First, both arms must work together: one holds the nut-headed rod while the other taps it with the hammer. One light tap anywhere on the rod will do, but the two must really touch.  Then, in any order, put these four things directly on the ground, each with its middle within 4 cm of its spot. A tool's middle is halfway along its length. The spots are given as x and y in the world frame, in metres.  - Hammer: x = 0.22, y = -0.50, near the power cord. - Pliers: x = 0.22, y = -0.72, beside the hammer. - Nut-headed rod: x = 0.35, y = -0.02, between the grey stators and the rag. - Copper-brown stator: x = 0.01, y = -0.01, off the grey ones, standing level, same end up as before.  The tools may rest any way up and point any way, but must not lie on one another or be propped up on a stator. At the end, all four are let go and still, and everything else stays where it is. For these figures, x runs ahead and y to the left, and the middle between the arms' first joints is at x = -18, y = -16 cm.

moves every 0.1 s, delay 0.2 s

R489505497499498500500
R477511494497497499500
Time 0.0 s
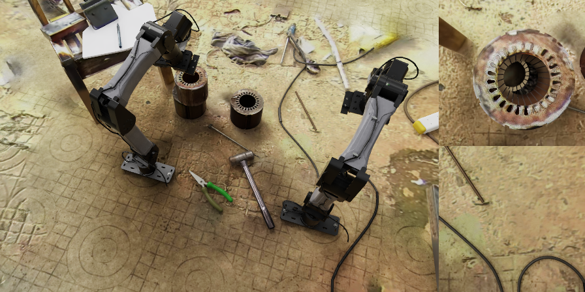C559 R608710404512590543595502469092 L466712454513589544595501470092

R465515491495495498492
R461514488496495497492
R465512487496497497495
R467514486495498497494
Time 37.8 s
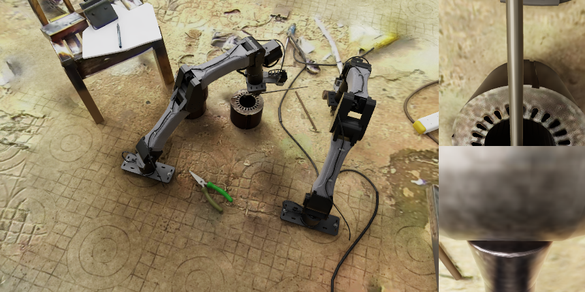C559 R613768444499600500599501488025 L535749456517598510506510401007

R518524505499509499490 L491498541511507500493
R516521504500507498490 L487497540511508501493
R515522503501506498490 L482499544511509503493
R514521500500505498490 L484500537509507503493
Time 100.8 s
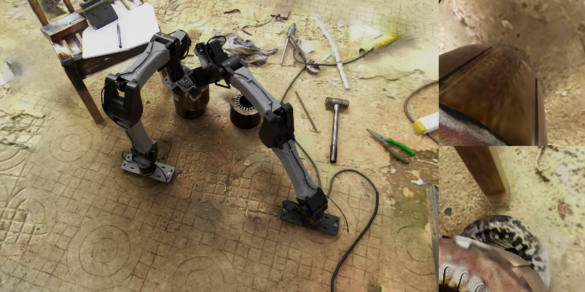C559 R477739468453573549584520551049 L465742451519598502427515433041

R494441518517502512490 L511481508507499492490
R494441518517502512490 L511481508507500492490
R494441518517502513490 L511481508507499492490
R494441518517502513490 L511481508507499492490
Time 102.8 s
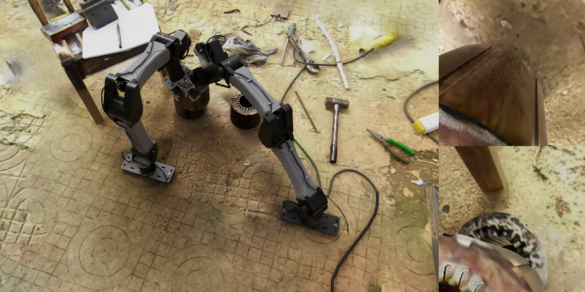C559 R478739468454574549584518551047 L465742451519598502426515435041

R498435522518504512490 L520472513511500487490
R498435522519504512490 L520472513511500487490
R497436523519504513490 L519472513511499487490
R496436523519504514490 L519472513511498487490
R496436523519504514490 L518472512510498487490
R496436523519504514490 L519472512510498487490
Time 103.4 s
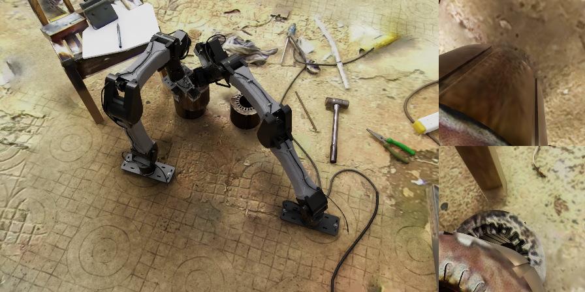C559 R478739467455575548584517551046 L465742451519598501425515436041

R496437523519504514490 L518472512510498487490
R496436523519504514490 L519472512510498487490
R496437523519504514490 L519472512510498487490
R496437523519504514490 L519472512510498487490
R496437523519504514490 L519472512510498487490
R496437523519504514490 L519472512510498487490
R496437523519504514490 L518472512510498487490
R496438523519504514490 L518473512510498487490
R496439522519503514490 L518473512510498488490
R496439522518503513490 L518473512510498488490
R496439522518503513490 L518473512510498488490
R495439522518503513490 L518473512510498488490
R491439522518502515490 L513477512509497490490
R485441521518501517490 L507483512508496493490
R481444520518499518490 L503487511507496495490
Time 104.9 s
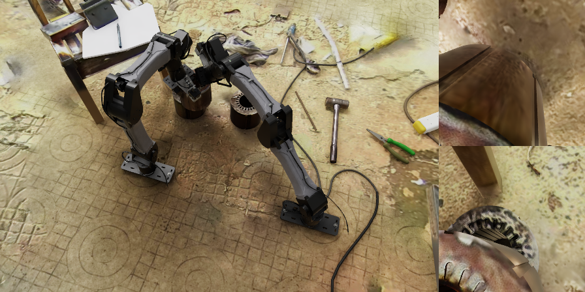C559 R481737467458577549585514550045 L467741450521598501424517438041

R479444520517499519490 L502488511507496496490
R478445519517499519490 L500490511506496497490
R477444518517498519490 L499493511505496498490
R476443516517498519490 L497495510505496499490
R475443515516497519490 L496497510504495500490
R475443515516497519490 L496497510504495500490
R475443515516497519490 L496497510504495500490
R476443515517497519490 L496497510504495500490
R476443516517498519490 L496497510504496500490
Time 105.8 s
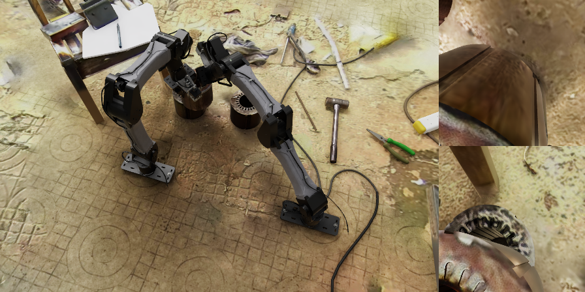C559 R481737467459577549585513550045 L468741450522598501423518438041

R476443516517498519490 L496497510504496500490
R476443516517498519490 L496497510504496500490
R476443515517497519490 L496497510504496500490
R475443515517497519490 L496497510504496500490
R476443515517497519490 L496497510504496500490
R477443514516498519490 L498497509504496499490
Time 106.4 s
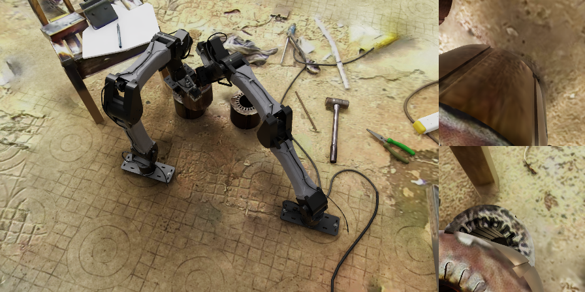C559 R481737467459577549585514550045 L468741450521598501423518438041

R477443514516498518490 L498497509504496499490
R478443514516498518490 L499497508504496499490
R478443513516498518490 L499497508504496499490
R478442513516498518490 L499497508504496499490
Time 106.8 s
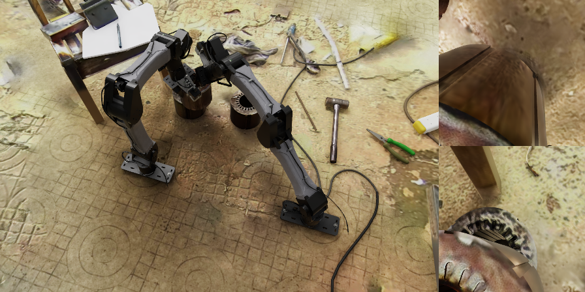C559 R481737467458576549585514551045 L467741451520598502424517438041

R478443513516498518490 L499497508504496499490
R478443513516498518490 L499497508504496499490
R485442511515500516490 L499492504503498499490
R490442510515502514490 L500489499503499499490
R494442506514504512490 L502485495503501499490
R498441502513506511490 L503481491503503498490
R503440498512508509490 L505476487503505497490
R508439496512510508490 L507472485504506496490
R509437494513511509490 L507471483505507496490
R509436492514513510490 L509468479506508495490
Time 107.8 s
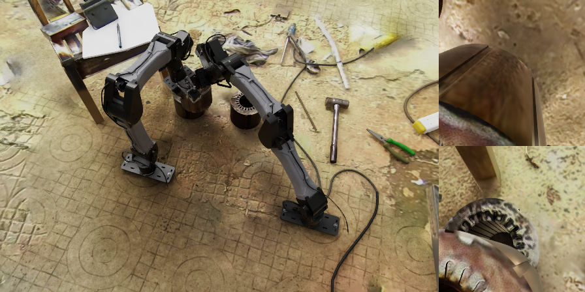C559 R481737464461578548586513549044 L467741448519598498422514440039

R508437490515513512460 L508469474505507495490
R506437488516514513460 L505470473505506495490
R504440489517514514461 L503474473505506495490
R502445491517514513490 L502479473505506495490
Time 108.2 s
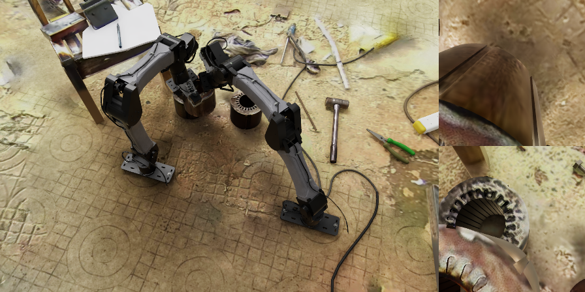C559 R486735457468581549590510542041 L470739443518598496416513448039

R501451492516514513490 L501484474504506496490
R502455493516515512490 L501489474503506496490
R502462494515515512490 L501495474502506496490
R503467496515515512490 L501500474501505496490
